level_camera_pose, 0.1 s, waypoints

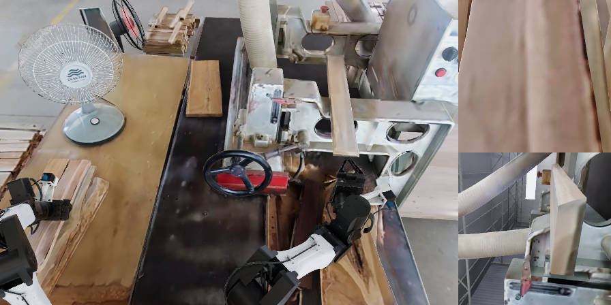R 317 686 581, 17 -8 98, 8 99 7, 81. L -584 942 634, -5 77 64, 100 7 -1, 81. Camera 1019, 0 73 69, 100 0 0
R579671395517492598508599507081 L354736408495577564600507499081

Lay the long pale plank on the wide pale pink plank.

R582676396516499599499600501081 L356743407502580560600500497062
